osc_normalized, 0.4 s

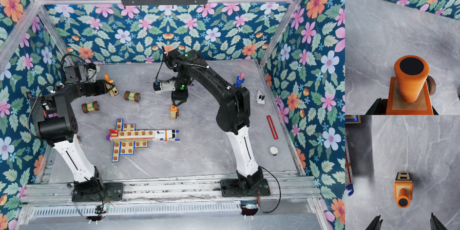R 374 -27 147, -2 20 -98, 100 0 -2, 56. L 483 303 114, 58 -58 -57, -28 -80 53, 43. Camera -148 10 877, 51 -2 -86, -3 -100 1

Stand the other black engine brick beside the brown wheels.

[0.000, 0.000, 0.000, 0.000, 0.000, 0.000, -0.15, 0.232, -0.126, -0.097, 0.083, -0.314, -0.287, 1.00]
